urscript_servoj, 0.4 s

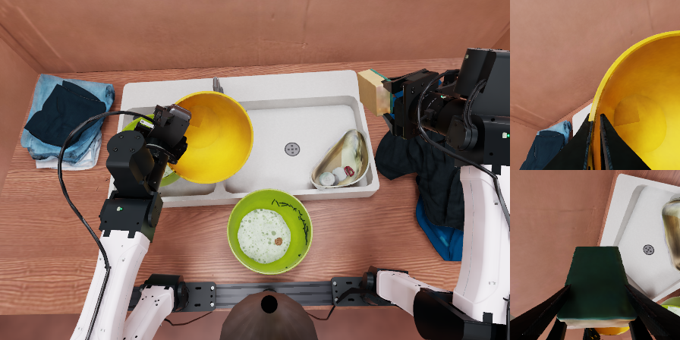R joints -7 77 97 -61 -26 71, 348 -225 391, 72 34 -60, -56 -21 -80, 55. L joints -5 58 48 -6 1 35, 362 213 334, 96 -11 -26, -24 -80 -55, 6. Camera 3 19 887, 38 2 -93, -3 -100 -4
servoj([-0.1140, 1.3515, 1.6926, -1.0707, -0.4456, 1.2450]) # right
rq_move(102) # right
servoj([-0.0878, 1.0085, 0.8451, -0.1021, 0.0228, 0.6048]) # left
rq_move(239) # left

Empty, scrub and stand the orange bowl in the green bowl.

servoj([-0.2695, 1.4068, 1.7394, -1.1283, -0.4830, 0.9916]) # right
rq_move(215) # right
servoj([0.1350, 1.1529, 1.0946, -0.3526, 0.2247, 0.5161]) # left
rq_move(255) # left
